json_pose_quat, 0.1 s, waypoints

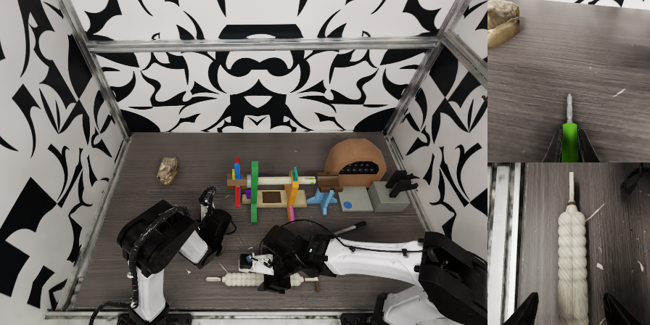R 124 11 59, 0 52 -85, 100 -1 0, 63. L 356 180 13, 86 14 -49, 17 -99 1, 13. Camera -126 59 882, 63 0 -78, 0 -100 0
{"right": {"position": [0.124, 0.011, 0.059], "rotation": [0.191, -0.685, -0.676, -0.192], "gripper": 0.063}, "left": {"position": [0.356, 0.180, 0.013], "rotation": [0.037, -0.858, -0.076, -0.506], "gripper": 0.013}}

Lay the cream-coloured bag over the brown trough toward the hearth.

{"right": {"position": [0.125, 0.016, 0.048], "rotation": [0.190, -0.689, -0.672, -0.192]}, "left": {"position": [0.355, 0.181, 0.012], "rotation": [0.039, -0.861, -0.077, -0.502], "gripper": 0.000}}
